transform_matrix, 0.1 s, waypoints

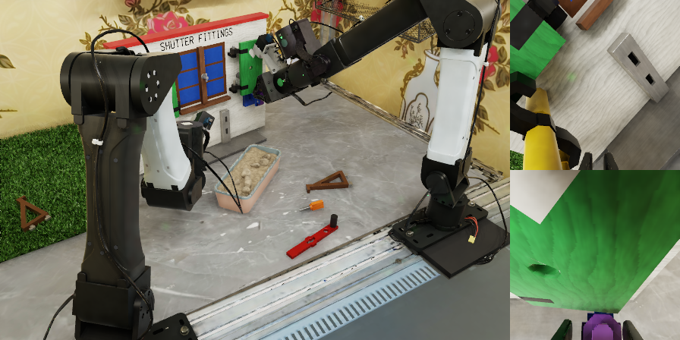R 457 -161 145, 82 16 -55, 20 -98 0, 36. L 395 101 82, 97 -11 -24, -24 -72 -65, 10. Camera -355 291 545, 73 -39 -56, -47 -88 0
right matrix: 0.535 0.196 0.822 0.457 0.109 -0.981 0.163 -0.161 0.838 0.003 -0.546 0.145; gripper: 0.036
left matrix: 0.099 -0.239 0.966 0.395 -0.688 -0.718 -0.107 0.101 0.719 -0.654 -0.236 0.082; gripper: 0.010

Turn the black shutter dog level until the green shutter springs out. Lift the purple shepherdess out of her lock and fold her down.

right matrix: 0.536 0.193 0.822 0.458 0.102 -0.981 0.164 -0.163 0.838 -0.004 -0.546 0.145
left matrix: 0.200 -0.185 0.962 0.389 -0.463 -0.884 -0.073 0.134 0.864 -0.430 -0.263 0.085
